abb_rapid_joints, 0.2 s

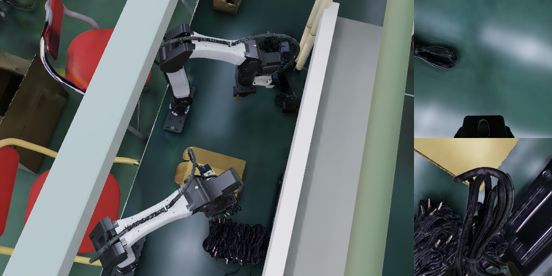R joints 45 91 84 -62 7 -85, 268 -49 184, 33 16 -93, 72 60 35, 42. L joints 24 85 59 -65 0 4, 218 385 90, -1 -1 -100, 34 -94 0, 30. Camera 277 -299 1392, -10 34 -94, 96 28 0
T_ROB_R: MoveAbsJ [45.3,91.4,83.8,-62.3,7.2,-84.7], vmax, fine, tool0;
T_ROB_R: g_MoveTo 42.0;
T_ROB_L: MoveAbsJ [23.6,84.5,58.9,-65.4,0.0,3.5], vmax, fine, tool0;
T_ROB_L: g_MoveTo 29.9;

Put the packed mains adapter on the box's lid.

T_ROB_R: MoveAbsJ [49.8,97.0,88.0,-61.1,3.2,-90.7], vmax, fine, tool0;
T_ROB_R: g_MoveTo 0.0;
T_ROB_L: g_MoveTo 0.0;
